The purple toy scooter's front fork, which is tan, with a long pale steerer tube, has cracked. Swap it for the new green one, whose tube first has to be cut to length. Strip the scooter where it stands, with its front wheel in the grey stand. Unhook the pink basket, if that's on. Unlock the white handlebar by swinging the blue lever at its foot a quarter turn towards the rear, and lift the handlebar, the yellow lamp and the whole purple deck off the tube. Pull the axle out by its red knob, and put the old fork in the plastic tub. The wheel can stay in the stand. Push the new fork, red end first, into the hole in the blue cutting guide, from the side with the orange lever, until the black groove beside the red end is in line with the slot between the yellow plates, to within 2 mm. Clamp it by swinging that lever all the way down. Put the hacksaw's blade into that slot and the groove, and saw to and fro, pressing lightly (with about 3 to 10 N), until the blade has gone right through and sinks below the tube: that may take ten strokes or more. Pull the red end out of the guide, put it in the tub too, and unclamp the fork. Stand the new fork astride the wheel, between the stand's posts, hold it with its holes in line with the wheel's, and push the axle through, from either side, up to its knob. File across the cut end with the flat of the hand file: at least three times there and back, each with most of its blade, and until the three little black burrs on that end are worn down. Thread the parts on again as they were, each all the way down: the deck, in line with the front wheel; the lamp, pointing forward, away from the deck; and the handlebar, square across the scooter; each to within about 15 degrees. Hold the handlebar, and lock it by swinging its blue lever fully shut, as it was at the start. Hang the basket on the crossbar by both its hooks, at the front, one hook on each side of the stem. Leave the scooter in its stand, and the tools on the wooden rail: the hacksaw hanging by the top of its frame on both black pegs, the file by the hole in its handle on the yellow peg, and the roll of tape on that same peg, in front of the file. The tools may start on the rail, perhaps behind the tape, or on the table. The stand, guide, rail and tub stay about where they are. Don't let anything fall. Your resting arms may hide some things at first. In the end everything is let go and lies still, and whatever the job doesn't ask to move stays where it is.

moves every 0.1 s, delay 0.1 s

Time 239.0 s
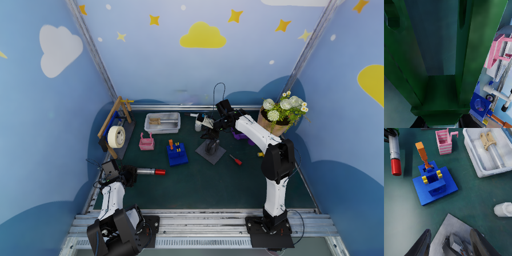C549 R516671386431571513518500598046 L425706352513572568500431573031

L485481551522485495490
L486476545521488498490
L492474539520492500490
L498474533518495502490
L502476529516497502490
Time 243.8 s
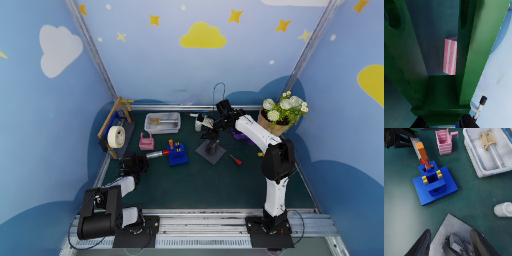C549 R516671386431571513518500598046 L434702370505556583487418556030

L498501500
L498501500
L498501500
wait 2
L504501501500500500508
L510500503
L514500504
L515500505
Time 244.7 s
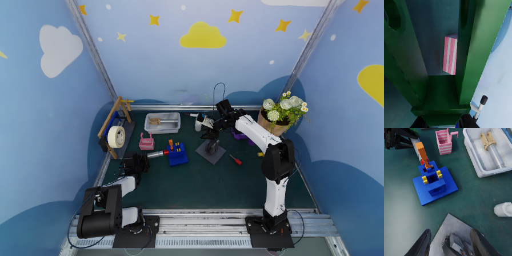C549 R516671386431571513518500598046 L437703371506556583487418556031

L514499505
L514499505
L515499505
L515499506
L515499506
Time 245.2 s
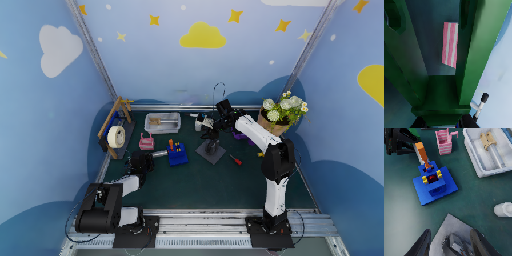C549 R516671386431571513518500598046 L443703372505555584487417555031

L515499506
L516499505
L516499506
L515500505
L513500505
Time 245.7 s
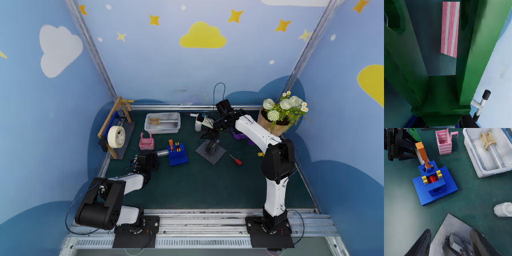C549 R516671386431571513518500598046 L449703374506555584487417555031

L510500504
L507499503
L506499503
L507499503
L510499504
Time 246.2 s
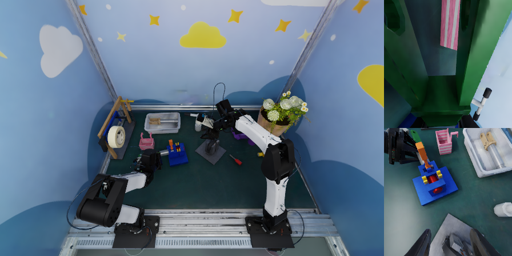C549 R516671386431571513518500598046 L453703375505555584487417555031

L509499504
L506500503
L503500502
L502500502
L502499502
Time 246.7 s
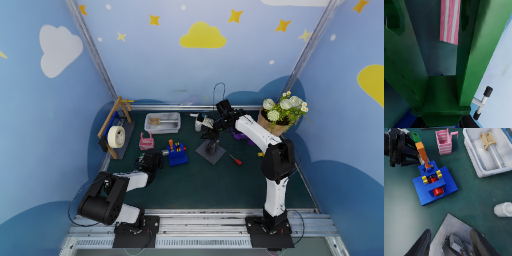C549 R516671386431571513518500598046 L454703375506555584486418555031

L501499502
L501499502
hold
hold
hold
hold
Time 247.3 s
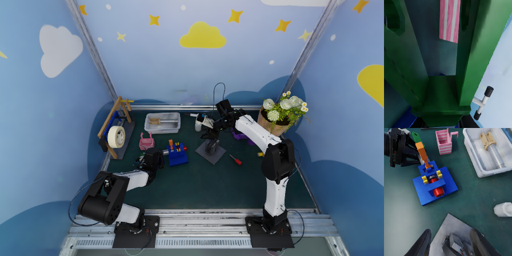C549 R516671386431571513518500598046 L455703375506556583487418556031

hold
hold
L500500500
L502500501
L503500501
L503500501
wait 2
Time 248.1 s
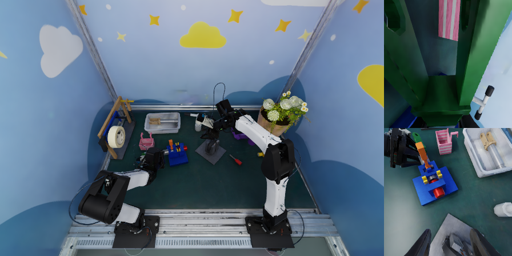C549 R516671386431571513518500598046 L456702376506556583488418556031

hold
hold
L501501500
hold
hold
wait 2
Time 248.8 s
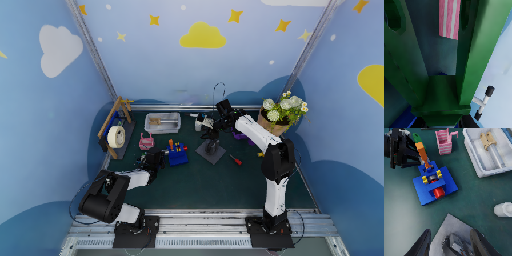C549 R516671386431571513518500598046 L456703376505556583487418556031

hold
L500500500500500500524
L500500500500500500524
L500500500500500500515
L500503498
L500505497
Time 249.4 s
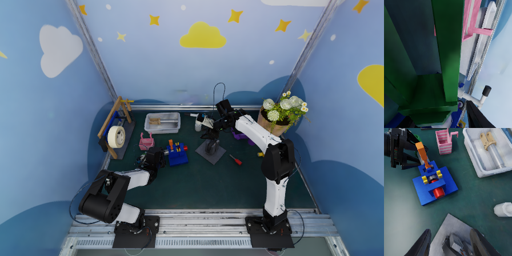C549 R516671386431571513518500598046 L456701377505554584487417554054

L500505496
L500505496
L500505497
L500505497
L500505497
L500505497
L500504497
L500504497
L500503498
L501502498
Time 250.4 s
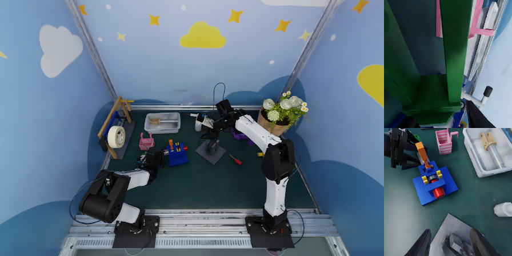C549 R516671386431571513518500598046 L456702376505555583487418555054

L501502498
L501502498
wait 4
L499491488
L498483476
L507471469500502503500
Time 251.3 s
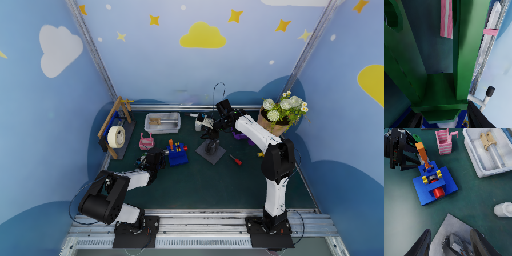C549 R516671386431571513518500598046 L457700372507555583488418556054

L516463470500503507500
L523467477496506515500
L522468485494506521500
L517470492495506525495
L512473493496507527495
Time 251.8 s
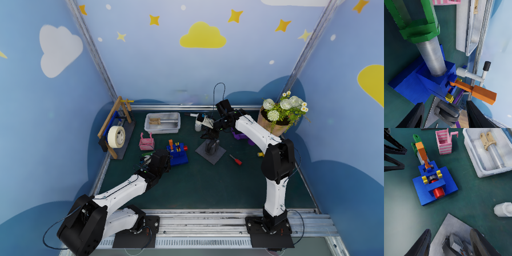C549 R516671386431571513518500598046 L470686365511557581505418557053

L505481494495508529495
L502483496495509530495
L499484499496510530495
L499484500497511530495
L496486501498512530495
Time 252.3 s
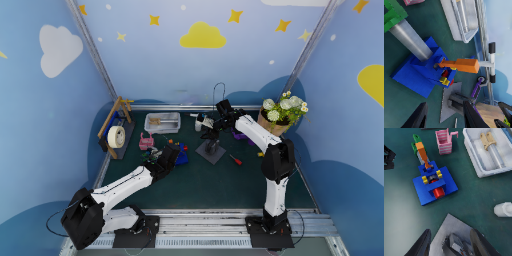C549 R516671386431571513518500598046 L476680363505564577538428558044

L495486502498512529495
L493486504498513529495
L493486505498513529495
L492486505499514529495
L492487505499514529495
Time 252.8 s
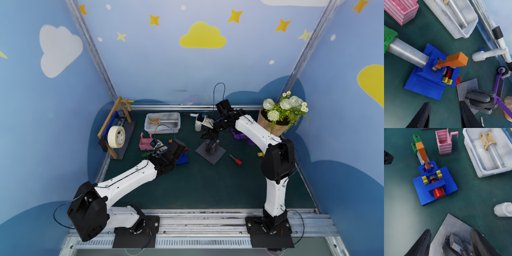C549 R516671386431571513518500598046 L476678364497568573567447552036

L492487506499514529495
L493486507499514529495
L494485507499514528495
L494484506499514528495
L495483506499514528495
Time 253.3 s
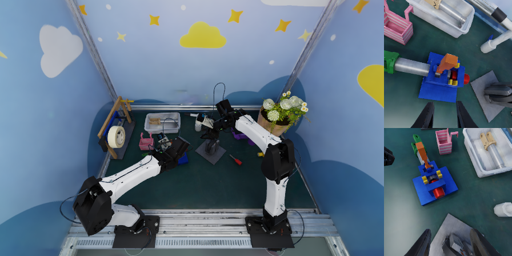C549 R516671386431571513518500598046 L476676365490569571590475537027

L495482506499514529495
L494486508499510523495
L492490510500506517495
L491493511501503511495
L492494511502502508495
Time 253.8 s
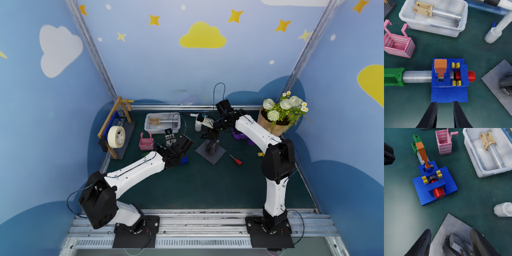C549 R516671386431571513518500598047 L477676367485570570597496525019

L492493513503501506495
L493494514504501505495
L495494512504500504495
L495494509503499503495
L495494507503499503495
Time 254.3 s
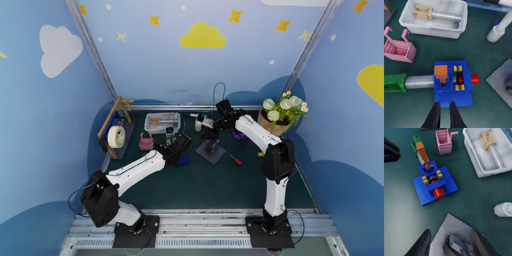C549 R516671386431571513518500598047 L476676369485569571597498523011

L495494506503499503495
L495493506503498502495
L495493506503498502495
L495494505503498502500
L497494504502499501500
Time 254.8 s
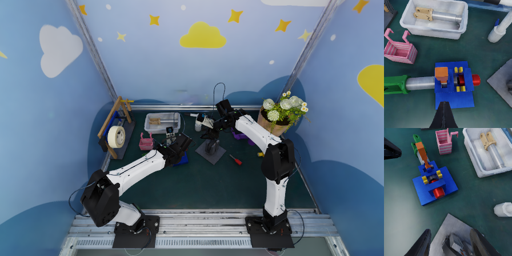C549 R516671386431571513518500598047 L475676370483568572597500523000

L499495503
L500496502
L501496501501500499508
L501497501
L501498501
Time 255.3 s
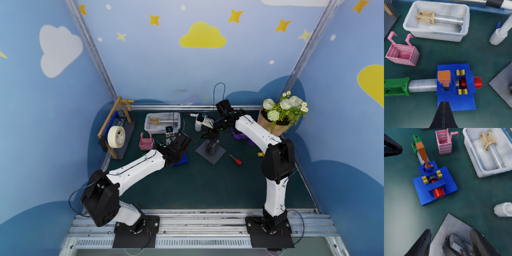C549 R516671386431571513518500598047 L475675370482567572597500524000

L501498500
hold
hold
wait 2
L498505505
L496509511500499500500
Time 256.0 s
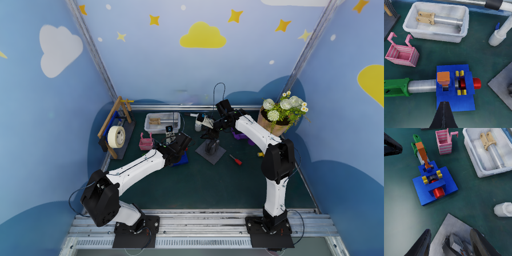C549 R516671386431571513518500598047 L475675371482567572597500524000

L495512517
L496517519
L497514520496502500500
L499511520495503499500
L500508522494503498500
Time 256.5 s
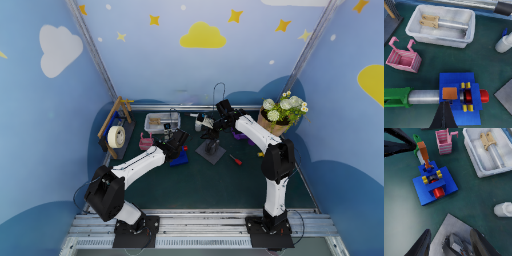C549 R516671386431571513518500598047 L470678379479567571596501527000

L501507523494503497500
L502510522493503497500
L502513520492504497500
L502517518491504497500
L503520516491504496500
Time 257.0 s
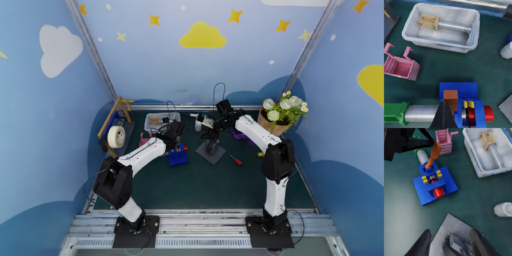C549 R516671386431571513518500598047 L468679388480571567596501528000

L504524513490504496500
L505525510490504496500
L505521505492504497500
L505520501492504498500
L505520500493503498500
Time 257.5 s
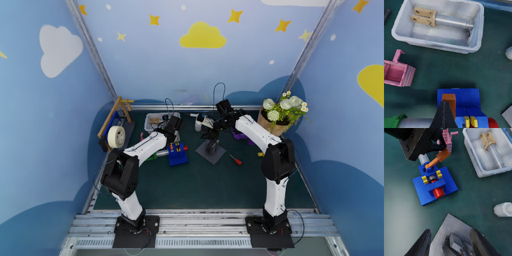C549 R516671386431571513518500598047 L468684393482576563596500527000

L505520499493503498500
L504521498492503498500
L504522498492503498500
L504522498492503498500
L504524497492503498500
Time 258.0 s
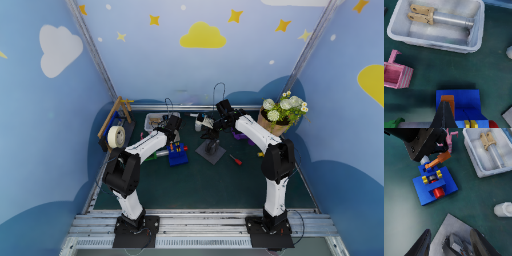C549 R516671386431571513518500598047 L467686395483578561596500526000

L504524496492502498500
L504523496492502498500
L504521495492502498500
L504518494493502498500
L505515494494503498500
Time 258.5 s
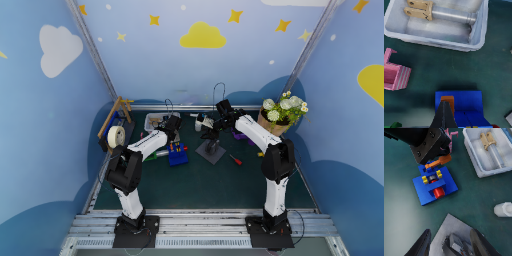C549 R516671386431571513518500598047 L467689395484579559596500526000

L505515494494502498500
L504515494494502498500
L503513494495502499500
L502510494496501500500
L501506495497501500500
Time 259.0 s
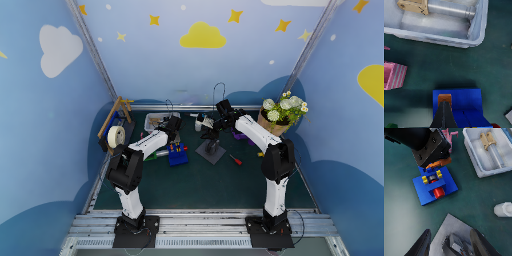C549 R516671386431571513518500598047 L469691395486581557597499525000

L500504496
L499503497
L499503497
L499503497
L499503497
L499503497
L499503497
L499503497
L499503497
L499503497
L499503497
L499503498
L499502498
L499502498
L499502498
L499502498
L500502498
L499502498
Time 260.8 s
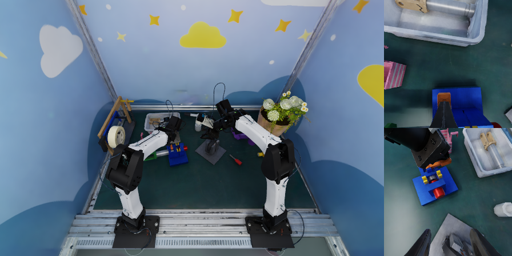C549 R516671386431571513518500598047 L469692394486581557597499525000

L499502499
L500502499
L499502499
L500502499
L502490490
L504478482
L496471478497502505500
L490465479497505510500
L481464488498508514514
L477459499501510517505
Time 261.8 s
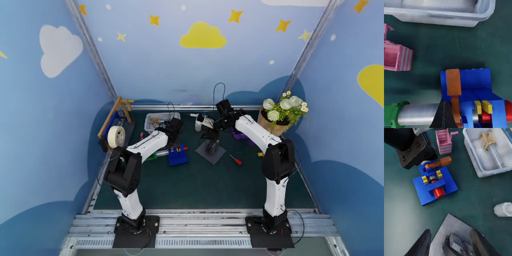C549 R516671386431571513518500598047 L466693383481588544598512518004

L474454507504512519500
L471452511506512521500
L469452512507513521512
L469453512506513522512
L468454512506514522516
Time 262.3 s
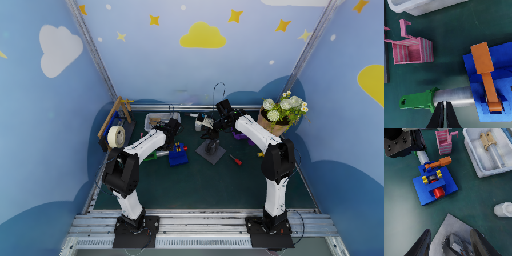C549 R516671386431571513518500598047 L455689378465586537592540494013

L468456512506514523509
L468458511506514523513
L467462509505513524509
L467465508505513524513
L467465508505513524509
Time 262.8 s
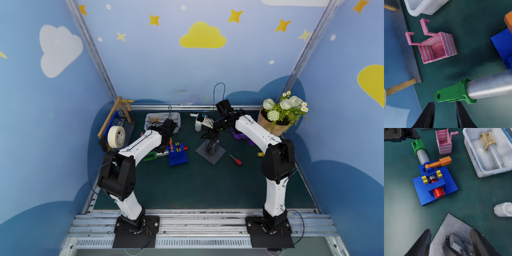C549 R516671386431571513518500598047 L443687375450579536574560471033

L467464510505514524512
L468462512507514523508
L469463513507514523509
L470464513507514524505
L470464515508514524505
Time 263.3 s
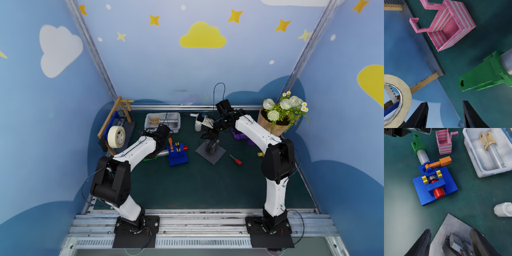C549 R516671386431571513518500598047 L432686371439570538550571451047

L470464515508513524500
L470463516508513524500
L471461516509513524500
L472462516509513523500
L475461517510512522500
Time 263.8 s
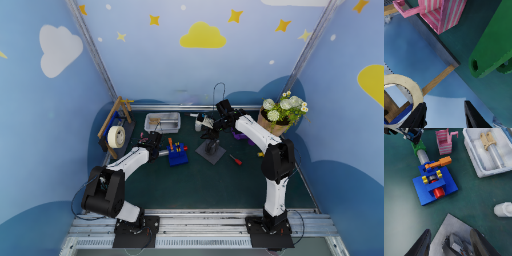C549 R516671386431571513518500598047 L421688367431557544518573434049

L480460520512509518500
L484459523515506513500
L486459524517503509500
L487460522518501506500
L488462520518500504500
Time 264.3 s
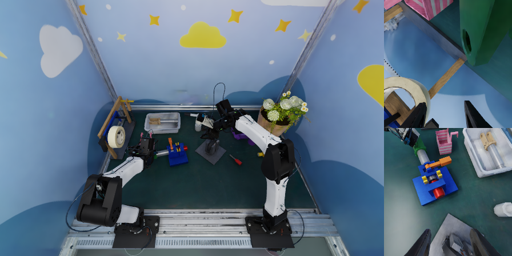C549 R516671386431571513518500598047 L414688367428548550498570429049

L489464519518499502500
L488465518518499502500
L488467517517499502500
L493468517517500501500
L496467517517500500500
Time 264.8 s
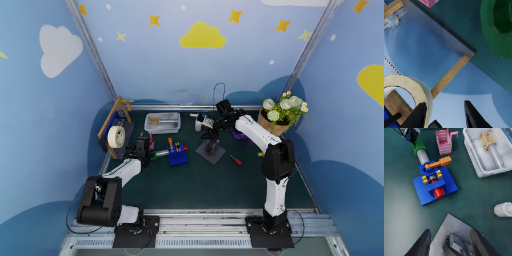C549 R516671386431571513518500598047 L410688368427546550496571430049

L499467516517499500500
L499467515516499500500
L499468515517499499500
L499467515517499499500
L499469514516498499500
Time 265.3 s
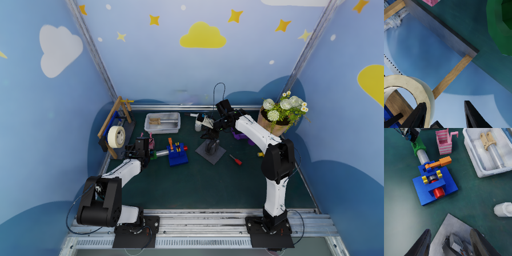C549 R516671386431571513518500598047 L410686369427544552496573432049

L499474512513499499500
L499480510510499500500
L499486507507499500500
L499492504504499500500
L499497501
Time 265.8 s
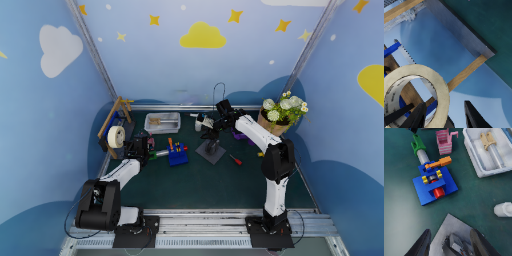C549 R516671386431571513518500598047 L410680372427539557496580440049

hold
L499501499
L499501499
L499501499
L499502499
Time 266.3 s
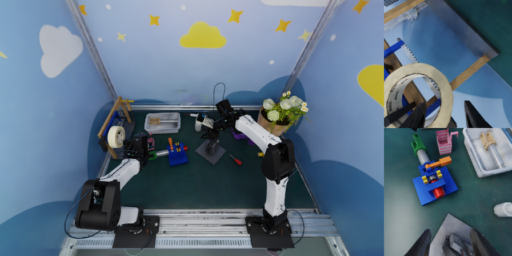C549 R516671386431571513518500598047 L410679373427538557497581441049

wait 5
L496502500
L492503501
L489504503
L490505505
L493506507499503500500
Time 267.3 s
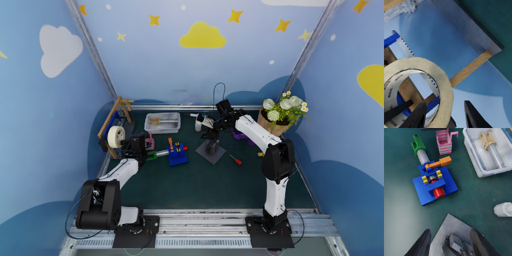C549 R516671386431571513518500598047 L405679372424537554499581442049

L495507507498504500500
L497508506498504499500
L497508506498504499500
L496508505498504499500
L495508505498504500500
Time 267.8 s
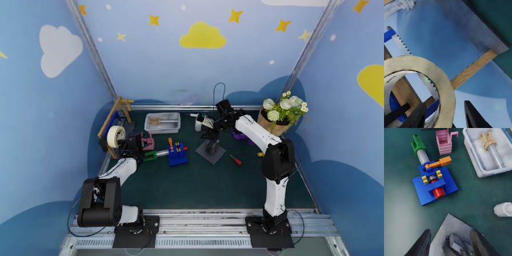C549 R516671386431571513518500598047 L402679373424537554499581442049

L498507505498504500500
L501507504498504500500
L504508503498504499500
L504508503498504499500
L504508502498504499500
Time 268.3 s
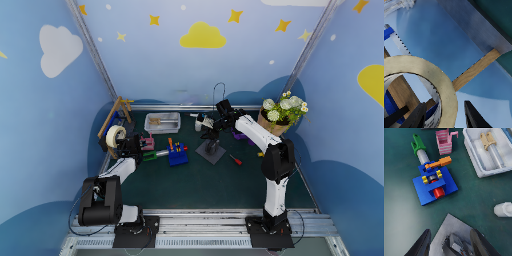C549 R516671386431571513518500598047 L401679374425537554498582442049

L504508502498504499500
L503508501498503500500
L502507500
L501505499
hold
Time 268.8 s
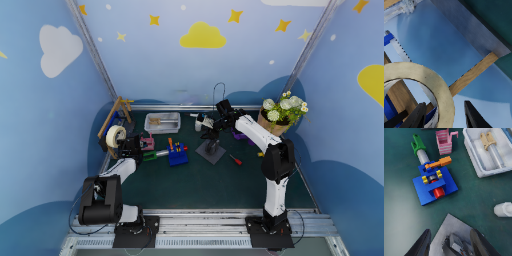C549 R516671386431571513518500598047 L402681374426538556497581441049

hold
hold
L500499499500500500460
L500499500500500500460
L500499499500499500468
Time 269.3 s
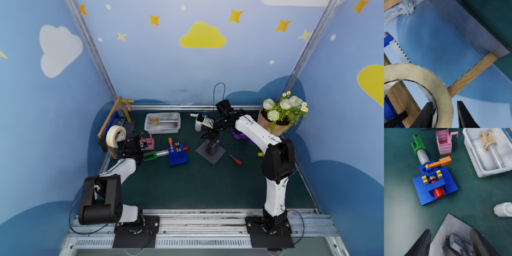C549 R516671386431571513518500598047 L402681375427538557496581441022

L499500499500499500479
L499499499500499500479
L499499499500499500479
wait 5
L500495498
L501490496
L502486495
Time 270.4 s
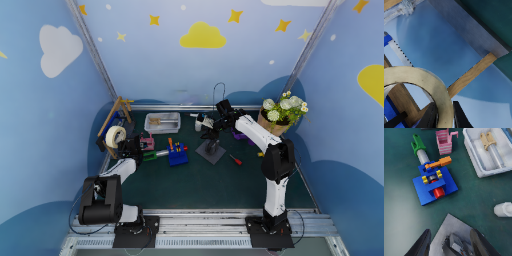C549 R516671386431571513518500598047 L402681374427539555497580440022

L502483494
L502484497
L501486500
L501487503504500501490
L501487504504500501490
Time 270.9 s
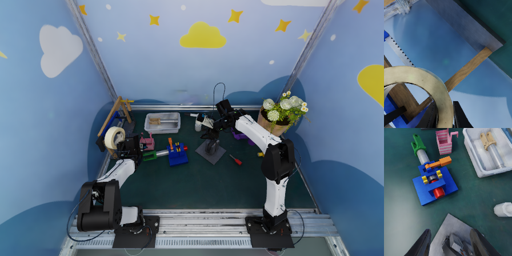C549 R516671386431571513518500598047 L402680372427541554498578438022

L501487504504500501490
L501487504504500501490
L500487504504500501490
L500488504505500501490
L500489504504500500490
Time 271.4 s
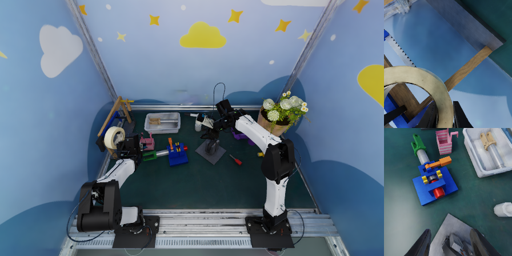C549 R516671386431571513518500598047 L402679372426540554498579438022

L500492503503500500490
L500495503
L501498502
hold
hold
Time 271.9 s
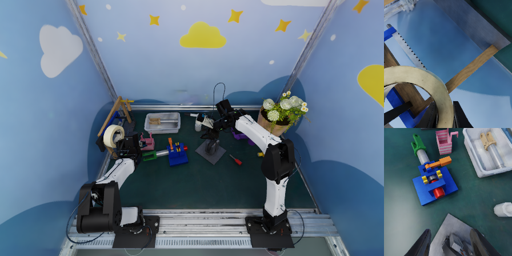C549 R516671386431571513518500598047 L402677372426539555497580440022

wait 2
L511500500
L521500499
L530500498
L530502495
L529503491498497500490
L529505488497496499490
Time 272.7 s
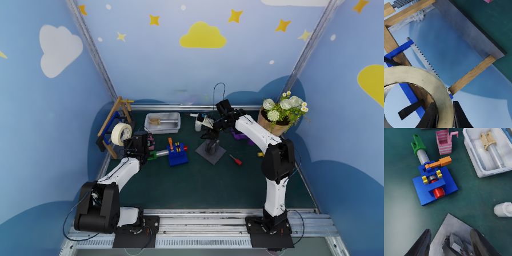C549 R516671386431571513518500598047 L416674374429537560496583444022

L528512478499494493490
L527518469500492487490
L515520469498491488490
L510520466499490485490
L507519466502489483490
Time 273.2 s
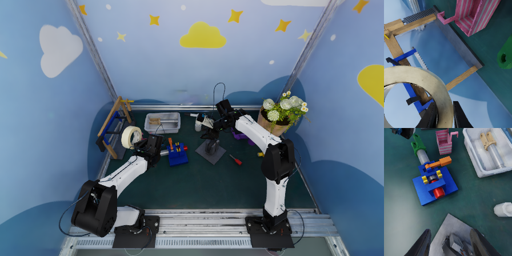C549 R516671386431571513518500598047 L428677368433545559513585449022

L509521465504489479490
L511524467503490477490
L508527468502489476490
L506530467500489475490
L505532468500489476490
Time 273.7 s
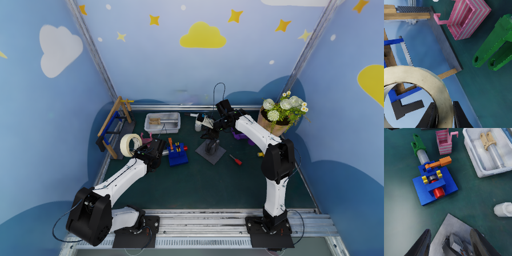C549 R516671386431571513518500598047 L432679361441555559541583463022

L504534467499489476490
L502535469498488476490
L500535470497488476490
L499534472497488477490
L496534473497488477490
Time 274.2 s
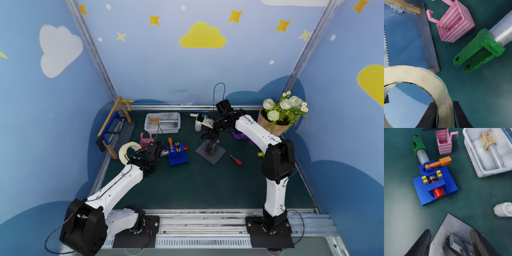C549 R516671386431571513518500598047 L434684356453566558571568480022

L495534475496488477490
L495533477496488477490
L496531480497488476490
L497531483498489476490
L495530485498489475490
